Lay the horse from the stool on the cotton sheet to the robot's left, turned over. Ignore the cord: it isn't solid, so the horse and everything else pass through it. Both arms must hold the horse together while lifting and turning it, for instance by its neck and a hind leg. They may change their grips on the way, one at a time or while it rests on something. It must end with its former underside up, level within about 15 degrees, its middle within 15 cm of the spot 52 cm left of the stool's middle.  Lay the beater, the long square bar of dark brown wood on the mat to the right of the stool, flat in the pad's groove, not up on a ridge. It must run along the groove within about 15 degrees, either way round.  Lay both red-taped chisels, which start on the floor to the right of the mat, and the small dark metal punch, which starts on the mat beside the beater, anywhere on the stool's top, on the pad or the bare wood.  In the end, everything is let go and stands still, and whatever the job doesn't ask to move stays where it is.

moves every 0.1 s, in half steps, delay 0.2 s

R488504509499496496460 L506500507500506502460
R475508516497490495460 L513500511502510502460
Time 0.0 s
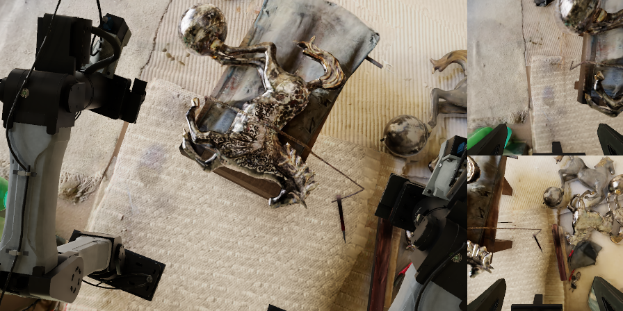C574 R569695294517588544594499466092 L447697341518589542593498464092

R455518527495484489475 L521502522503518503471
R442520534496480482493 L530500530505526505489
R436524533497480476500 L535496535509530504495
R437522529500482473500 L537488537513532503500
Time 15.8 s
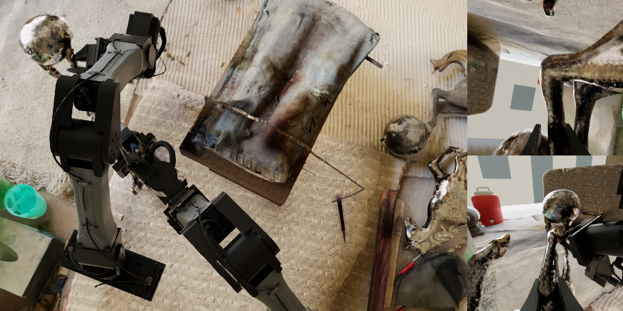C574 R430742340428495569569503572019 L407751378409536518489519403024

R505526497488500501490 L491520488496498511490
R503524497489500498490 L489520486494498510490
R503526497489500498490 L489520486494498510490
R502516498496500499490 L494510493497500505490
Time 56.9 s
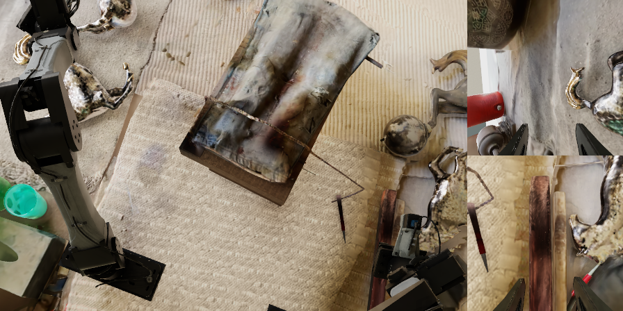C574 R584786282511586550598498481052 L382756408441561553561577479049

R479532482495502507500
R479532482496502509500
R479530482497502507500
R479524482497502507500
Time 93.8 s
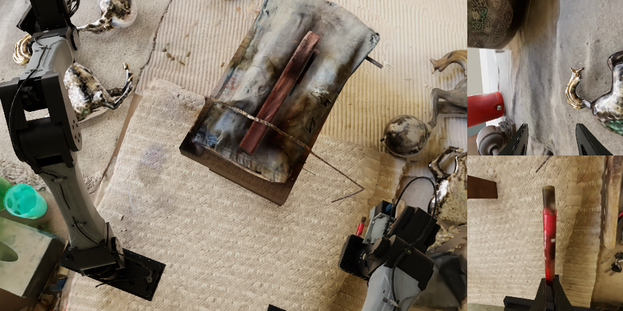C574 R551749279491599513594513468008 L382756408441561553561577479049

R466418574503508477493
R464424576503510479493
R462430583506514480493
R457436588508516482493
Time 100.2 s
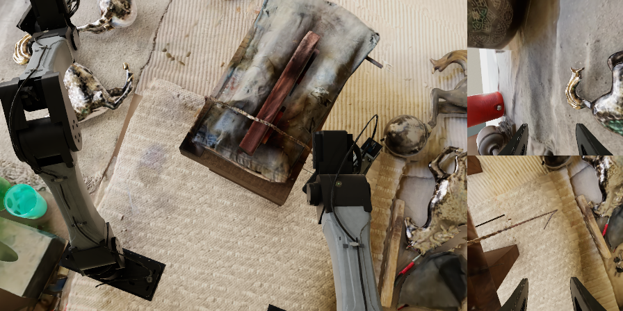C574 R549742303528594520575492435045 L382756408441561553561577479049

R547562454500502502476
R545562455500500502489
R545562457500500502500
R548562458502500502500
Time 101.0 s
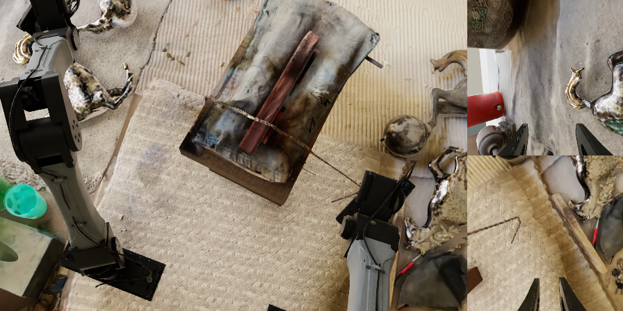C574 R570763291532592521569493428022 L382756408441561553561577479049

R545566457497496505500
R545566457497496505500
R544564457497496507500
R542564458496496509500
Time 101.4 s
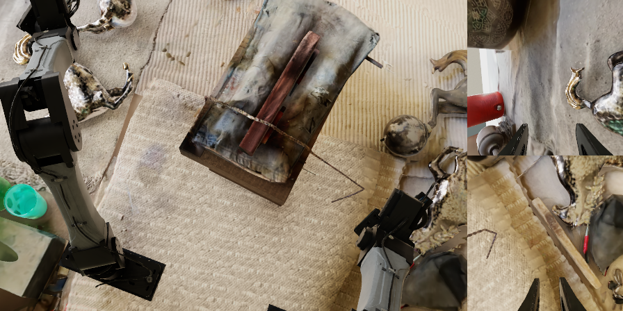C574 R580771287534592521566493425022 L382756408441561553561577479049

R542562458498496511500
R540560460500496510500
R532558462501494512500
R523552464503494512500
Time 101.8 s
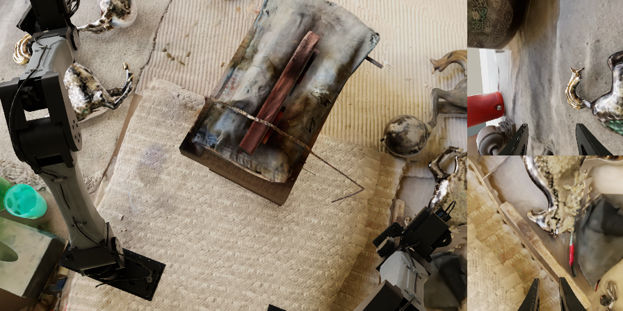C574 R591780281533592518563492423022 L382756408441561553561577479049

R517542474505494511500
R514530482506494509500
R512524489506494507500
R515514494507496505500
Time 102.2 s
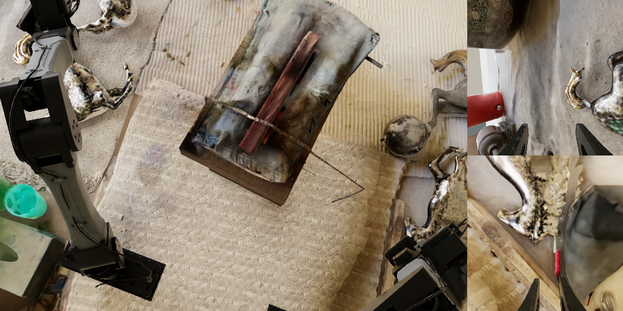C574 R595788274528594517563495422022 L382756408441561553561577479049

R513510501509496502500
R512510506508498500500
R508512506509498502500
R507514503507498503500
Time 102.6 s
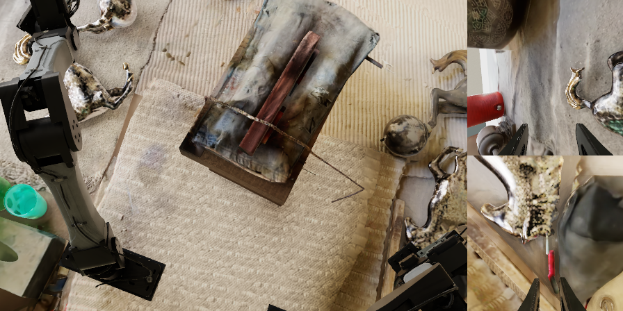C574 R597791273527595517563496423022 L382756408441561553561577479049

R509512502507498503500
R507508505506498501500
R506502507508498500500
R504498507508498500500
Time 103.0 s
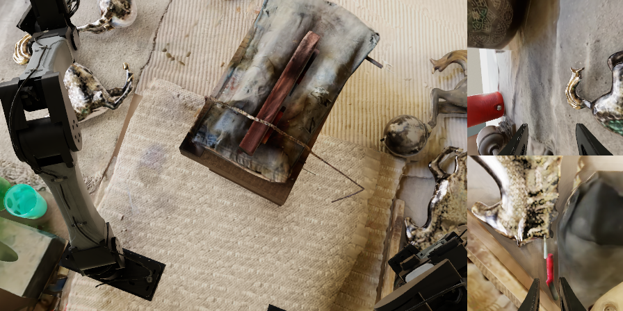C574 R598794272526595517563497423022 L382756408441561553561577479049

R501496506508498500500
R501496506506498501500
R501496506506498501500
R501496504
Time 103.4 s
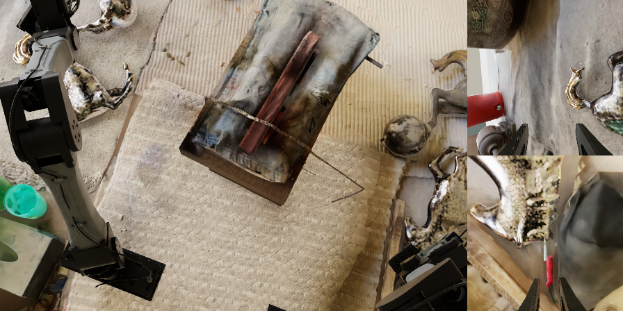C574 R598794273526595518564498423022 L382756408441561553561577479049

R501498504
hold
hold
hold
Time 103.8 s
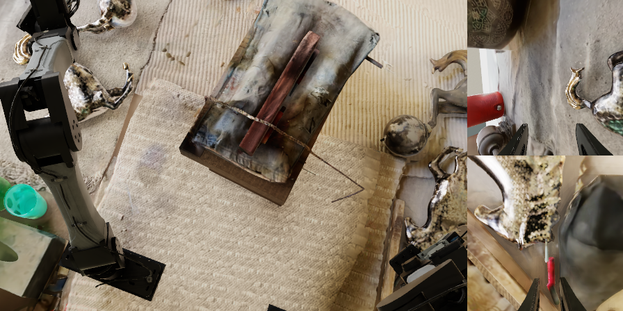C574 R598794273525595520564499423022 L382756408441561553561577479049

hold
R498506498
R497514497502500500500
R492516494
R483524489497498507500
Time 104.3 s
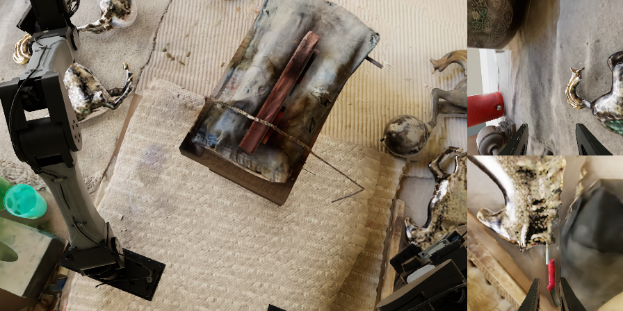C574 R600793274528593522564499423022 L382756408441561553561577479049

R479528488495498507500
R481530490495500507500
R483530489497500507500
R483526489497500505500
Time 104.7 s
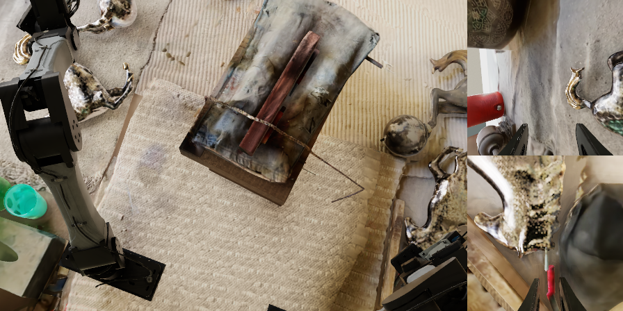C574 R600796274527594522565500424022 L382756408441561553561577479049

R483520489
R481516490495500505500
R481514490495500507500
R483512489495500505500
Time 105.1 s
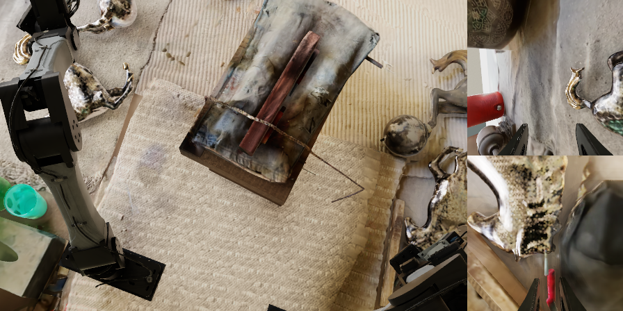C574 R600797274527593523565500424022 L382756408441561553561577479049

R483512489497500505500
R483512489497500505500
R484510491497500505500
R490506494
R495502497
R496502499
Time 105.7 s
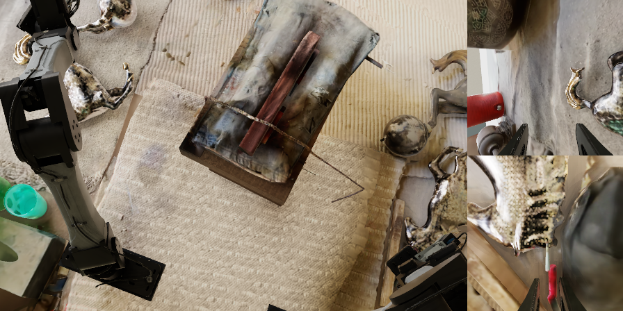C574 R598798273525594522565500424022 L382756408441561553561577479049

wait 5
R500504498
R500508498
R502510500
R502510502
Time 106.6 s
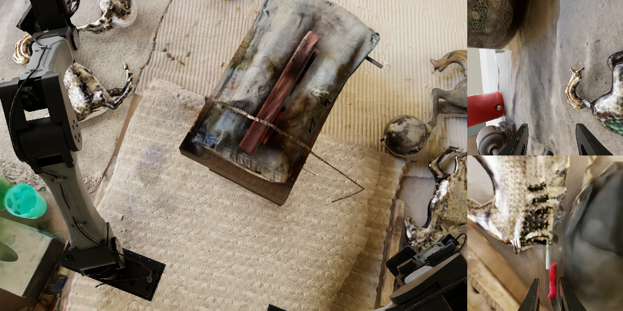C574 R597800273524595521565500424022 L382756408441561553561577479049

R504510501
R500500500
R500500500
hold
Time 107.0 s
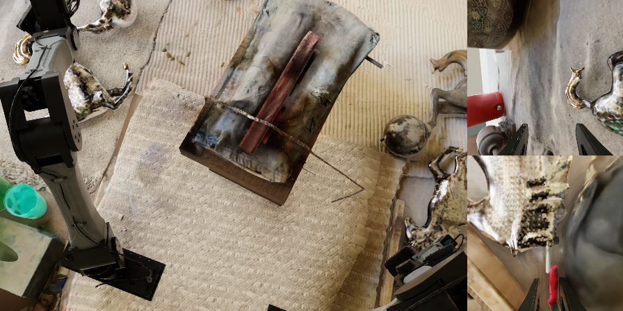C574 R598801273525594521565500424022 L382756408441561553561577479049

hold
R502500502
R505500505
R507502505
R510506506
R510508506
R512506508
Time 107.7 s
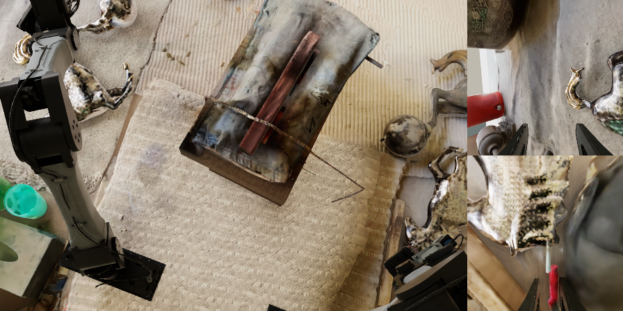C574 R597801272524595521565500424022 L382756408441561553561577479049

R514500509
R516498509
R514496509
R514496509
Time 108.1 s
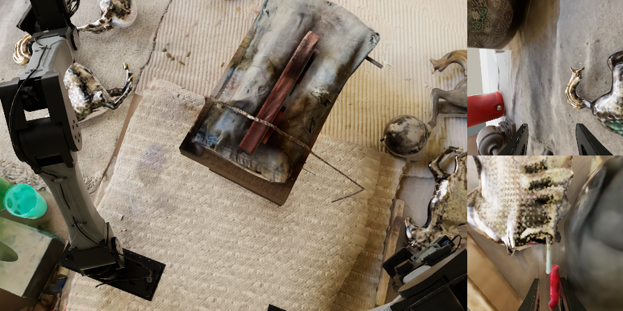C574 R597803272524595520565500424022 L382756408441561553561577479049

R514496509
R514496509
R512496508
R507496505
R504498501
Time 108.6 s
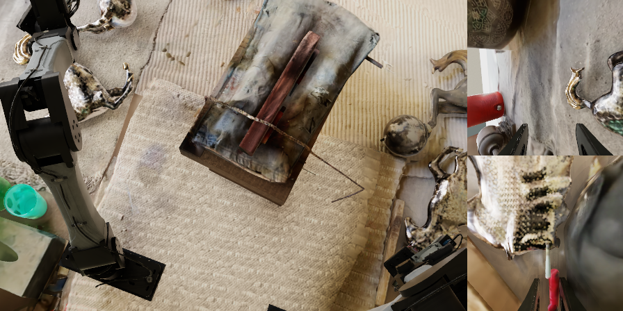C574 R598802273525595521565500424022 L382756408441561553561577479049

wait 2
R502500500500500500495
R503500497500500500495
R502500498500500500481
R502500498500500500483
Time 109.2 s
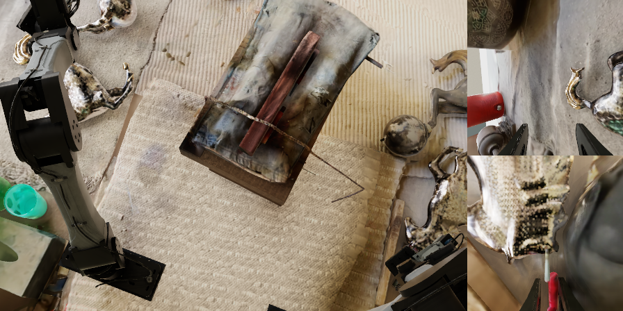C574 R599802273525594521565500424013 L382756408441561553561577479049

R500500498500500500492
R500500498500500500492
R502500498500500500492
R499486494
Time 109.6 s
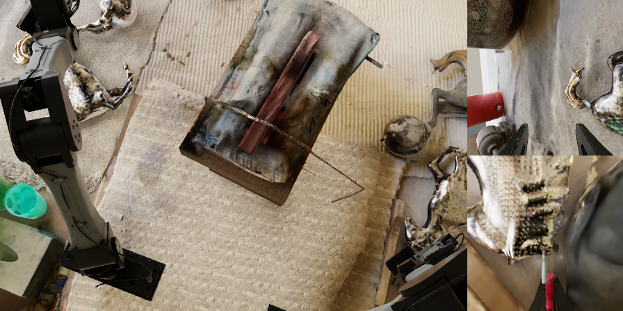C574 R599802273525594521565500424009 L382756408441561553561577479049

R500470490
R497428480
R503388479
R480386511499488496492
R452408542494476501492
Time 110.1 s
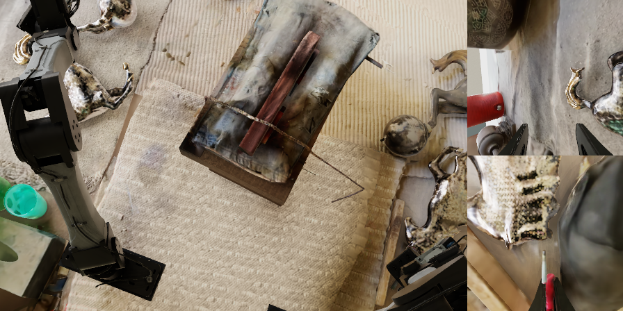C574 R597791269522596519564500423009 L382756408441561553561577479049

R433426567491468504492
R434424577490468500492
R438416580493474495492
R440414577494478493492
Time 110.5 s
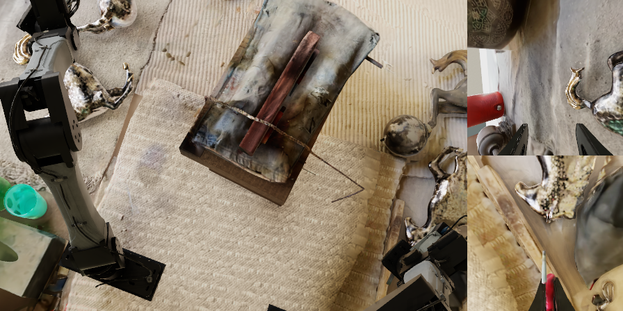C574 R585781277512598517576501436009 L382756408441561553561577479049

R439412576498482492492
R439410574500484492492
R438408572502486491492
R436406570505488493492
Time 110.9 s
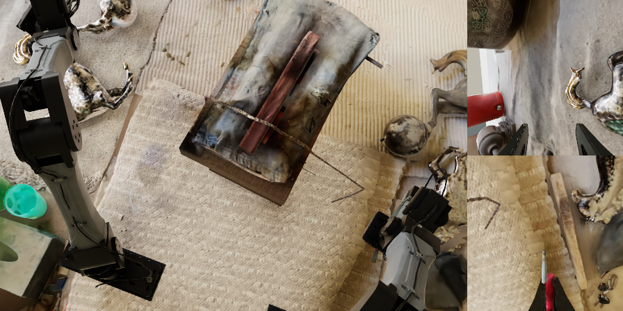C574 R571767291508599514587499451009 L382756408441561553561577479049

R436404568507492494492
R434402569509494494492
R432402569511496493492
R429402568511498495492
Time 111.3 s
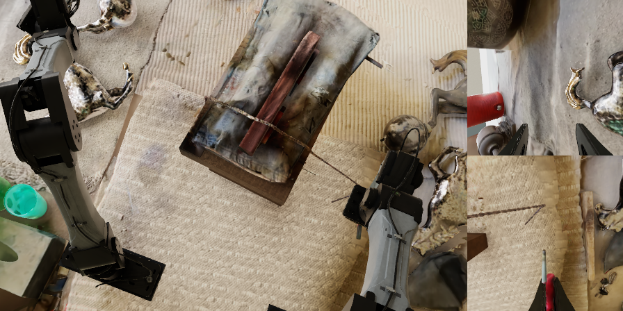C574 R559753302507599515592499461009 L382756408441561553561577479049

R428406564510500498492
R428414564508502498492
R426420562508504498492
R424422563508506500492
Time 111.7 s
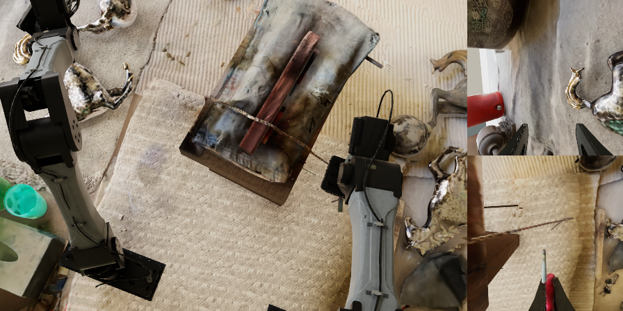C574 R546738314506598520594501466009 L382756408441561553561577479049

R422424563510508500492
R419428566510510500492
R425442558508512500492
R434452552508516500492
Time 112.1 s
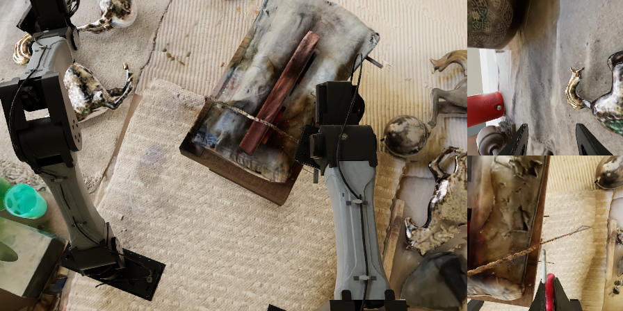C574 R533726324505597524595503468009 L382756408441561553561577479049

R443460546506516501492
R443468546508516498492
R439474549508518498492
R439480547506518499492
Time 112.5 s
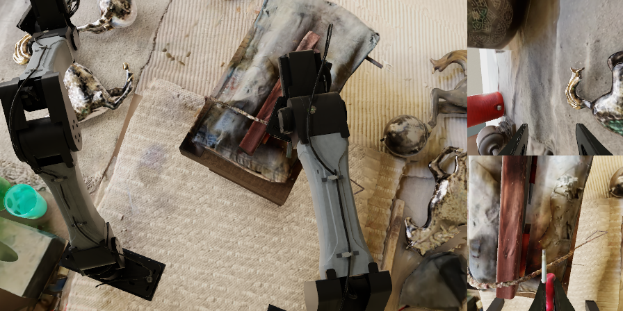C574 R520719334504596528593507464009 L382756408441561553561577479049

R439496549508520498492
R443510548507522496492
R448518543505522495492
R465514528505518495492
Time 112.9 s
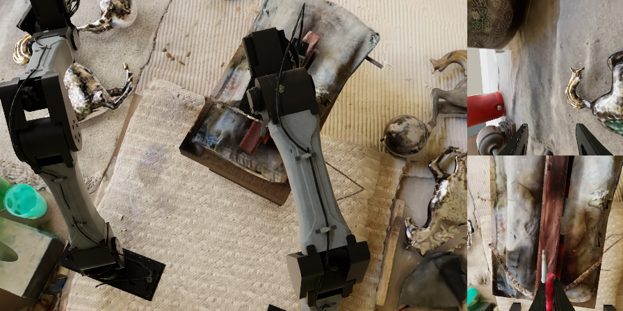C574 R510719342504595531591509459009 L382756408441561553561577479049

R482520519505516495492
R491520512505512495492
R494526510503510493492
R494538501498508492492
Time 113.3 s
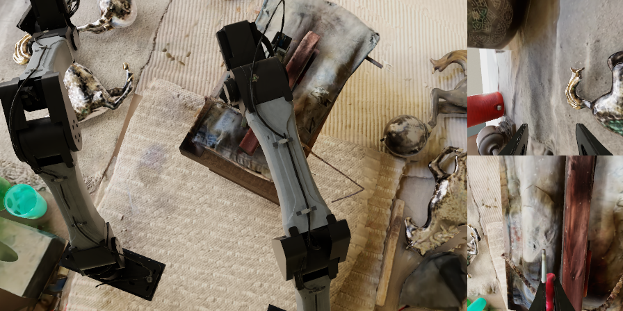C574 R505722348506594533588511453009 L382756408441561553561577479049

R495538497496506493492
R499534494496506493492
R501530494496504493492
R503530493496504493492
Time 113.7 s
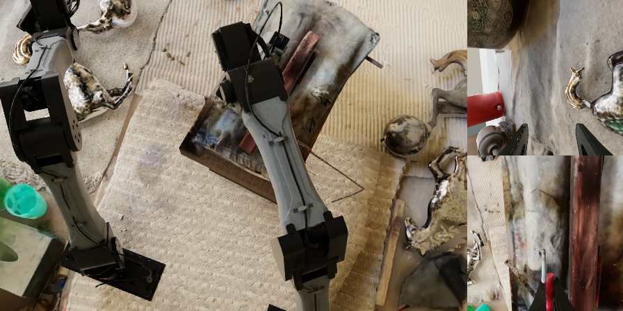C574 R504726349507594533587511452009 L382756408441561553561577479049

R502528491498502492492
R502526491498502492492
R502518489499502494492
R502504491501502494492
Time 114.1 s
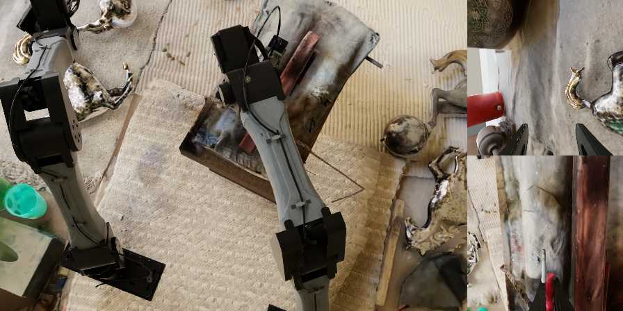C574 R504730349508594532587509451009 L382756408441561553561577479049

R502500489501502494492
R502496489501502494492
R502498489501502494492
R502496489
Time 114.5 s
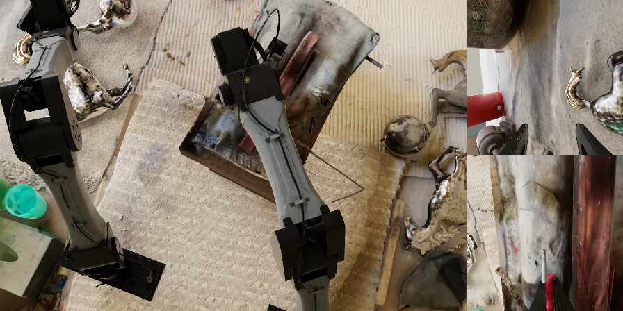C574 R504731349508595532587509451009 L382756408441561553561577479049

R502496491
R503492495
R503490497
R503490495
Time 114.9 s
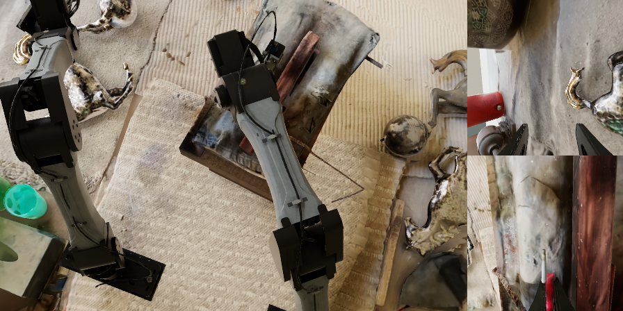C574 R504732348511594531587506451009 L382756408441561553561577479049

R501490496
R500492498
R500496498
hold
